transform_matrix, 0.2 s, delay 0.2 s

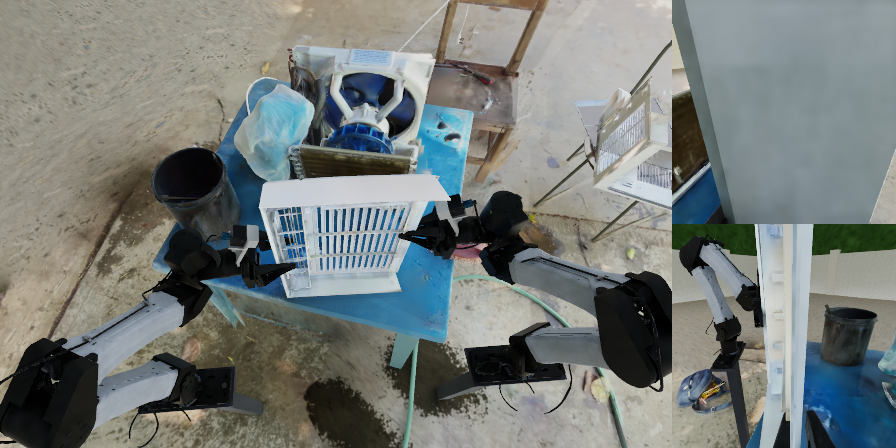R 233 -124 246, 3 100 1, 100 -3 1, 11. L 210 114 235, 9 -100 -2, -100 -9 -2, 54. Camera -110 24 882, 51 -1 -86, -7 -100 -3
right matrix: -0.010 0.999 0.031 0.233 -0.011 -0.031 0.999 -0.124 1.000 0.010 0.011 0.246; gripper: 0.011
left matrix: -0.014 -0.996 0.091 0.210 -0.021 -0.090 -0.996 0.114 1.000 -0.015 -0.020 0.235; gripper: 0.054

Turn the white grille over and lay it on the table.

right matrix: -0.410 0.912 0.027 0.229 0.009 -0.025 1.000 -0.122 0.912 0.410 0.002 0.247; gripper: 0.000
left matrix: -0.421 -0.904 0.076 0.205 -0.010 -0.079 -0.997 0.116 0.907 -0.420 0.024 0.235; gripper: 0.013
